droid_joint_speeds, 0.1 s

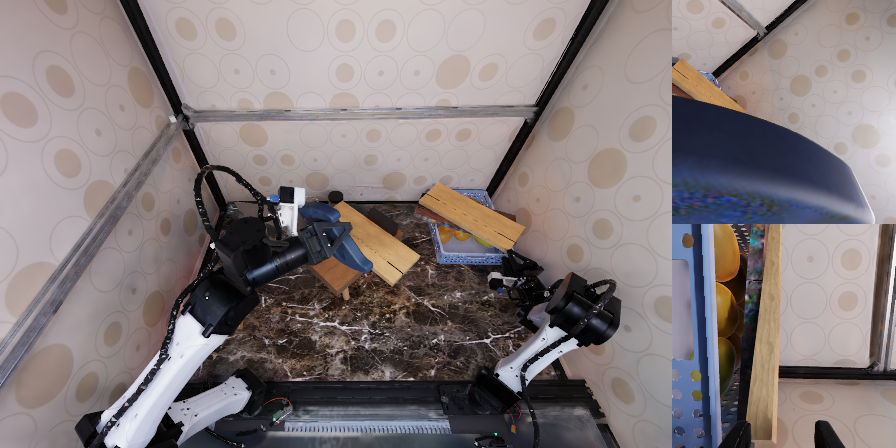R joints -47 115 35 81 -61 -90, 376 -485 130, 97 25 1, -1 1 100, 35. L joints -39 58 77 -22 20 -51, 215 63 478, 52 -85 -4, -50 -35 79, 28. Camera -121 74 891, 65 0 -76, -1 -100 -1

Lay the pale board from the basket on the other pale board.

[-0.02, 0.10, 0.04, 0.07, -0.04, 0.02, 0.64, 0.00, 0.00, 0.00, 0.00, 0.00, 0.00, 1.00]
